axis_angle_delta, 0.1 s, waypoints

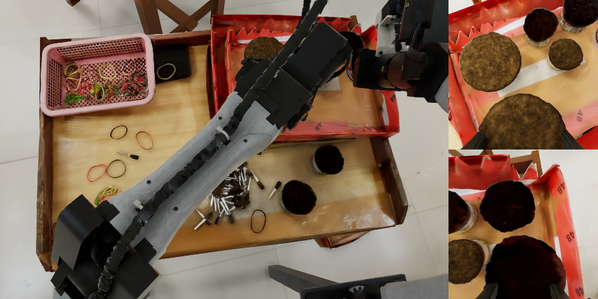R 434 -346 115, 48 -11 -87, -19 -98 2, 41. L 404 -166 132, 49 -27 -83, -46 -89 2, 61. Camera 151 4 655, 27 -9 -96, -13 -99 6

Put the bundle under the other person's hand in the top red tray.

right position: -0.1 0.1 -2.1; rotation: 0.71 0.18 0.68 1.6; gripper: 0.0
left position: 0.3 -0.1 -3.1; rotation: 0.92 -0.27 0.27 1.2; gripper: 2.1
